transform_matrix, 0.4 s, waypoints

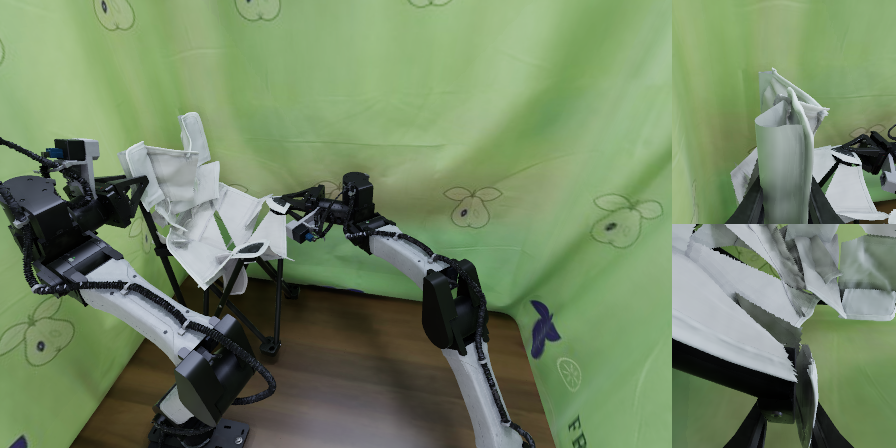R 411 214 331, 9 100 0, -5 0 100, 29. L 205 418 486, 99 -15 5, -15 -99 5, 26. Camera -262 -47 799, 79 16 -60, 20 -98 0
right matrix: -0.995 -0.052 0.086 0.411 0.087 0.000 0.996 0.214 -0.051 0.999 0.004 0.331; gripper: 0.029
left matrix: -0.038 -0.152 0.988 0.205 0.061 -0.987 -0.149 0.418 0.997 0.054 0.047 0.486; gripper: 0.026

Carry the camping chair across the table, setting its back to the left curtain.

right matrix: -0.997 -0.042 0.066 0.406 0.065 0.014 0.998 0.214 -0.043 0.999 -0.011 0.330; gripper: 0.018
left matrix: -0.056 -0.158 0.986 0.204 -0.030 -0.987 -0.160 0.415 0.998 -0.038 0.051 0.489; gripper: 0.016
